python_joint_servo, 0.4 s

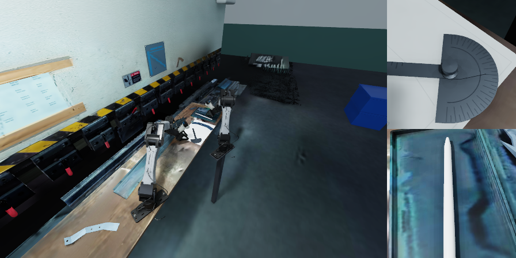R joints -45 110 62 -8 -40 -44, 380 -539 51, 76 15 -64, 19 -98 0, 36. L joints -48 139 109 -36 52 58, 261 -172 46, -42 -71 -57, -88 48 4, 42. Camera -451 401 844, 58 -53 -62, -67 -74 0
right.servo_j([-0.789, 1.920, 1.074, -0.137, -0.697, -0.760])
right.gripper.move(0.036)
left.servo_j([-0.835, 2.435, 1.895, -0.626, 0.903, 1.020])
left.gripper.move(0.042)

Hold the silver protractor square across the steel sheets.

right.servo_j([-0.781, 1.931, 1.095, -0.129, -0.710, -0.743])
left.servo_j([-0.840, 2.448, 1.932, -0.616, 0.918, 1.015])
